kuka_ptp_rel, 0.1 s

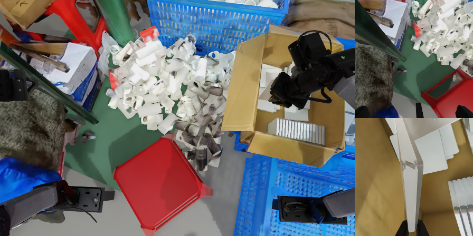R joints 20 101 90 -70 -8 52, 326 -249 145, 9 19 -98, -51 -84 -21, 10. L joints 13 76 99 -83 7 11, 277 447 311, 50 0 -87, 2 -100 1, 92. Camera 46 27 794, 31 3 -95, 4 -100 -2

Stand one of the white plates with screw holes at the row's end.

R: PTP_REL {A1 1.28, A2 0.68, A3 0.25, A4 -2.15, A5 0.65, A6 -1.81}
R: GRIP(0.0)
